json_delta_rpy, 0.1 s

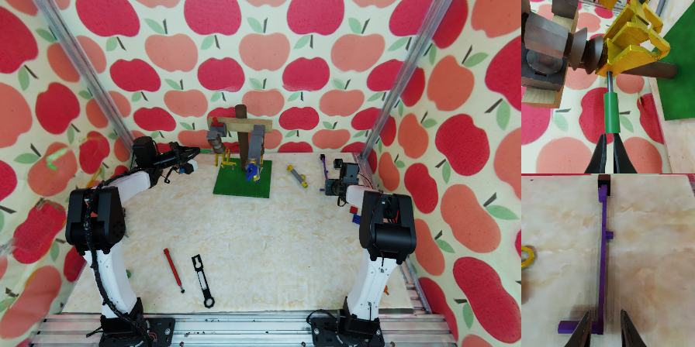R 510 -365 40, 67 -3 -74, -3 -100 1, 28. L 559 195 208, 57 -82 -12, -21 0 -98, 8. Camera -59 -56 798, 65 0 -76, 0 -100 0

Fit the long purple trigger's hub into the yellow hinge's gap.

{"right": {"position": {"x": -0.4, "y": -0.2, "z": 0.0}, "grip": 0.30}, "left": {"position": {"x": -0.3, "y": -0.2, "z": 0.0}, "grip": 0.08}}
